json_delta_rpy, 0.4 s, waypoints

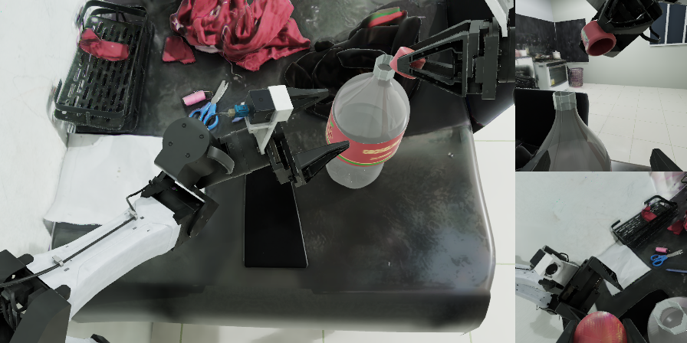R 342 -116 405, 18 94 -29, 76 -32 -57, 34. L 315 -28 315, 30 -94 15, -95 -31 -6, 77. Camera -13 18 870, 42 7 -91, 3 -100 -7

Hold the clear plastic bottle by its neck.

{"right": {"position": {"x": 28.7, "y": -46.2, "z": -5.5}, "rotation": {"roll": -9.6, "pitch": -15.4, "yaw": -0.8}, "grip": 0.25}, "left": {"position": {"x": 34.6, "y": -13.2, "z": -4.9}, "rotation": {"roll": 0.3, "pitch": 2.4, "yaw": -22.5}, "grip": 0.90}}
